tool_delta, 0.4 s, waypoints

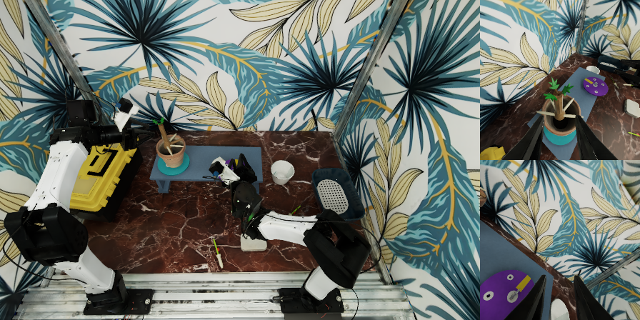R 5 617 492, -7 -8 99, 72 -70 0, 39. L -293 552 558, 75 38 54, 58 0 -81, 41. Camera 882, 2 78 62, 100 -2 0

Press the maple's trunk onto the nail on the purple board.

R500500500500500500501 L497494506487502502499
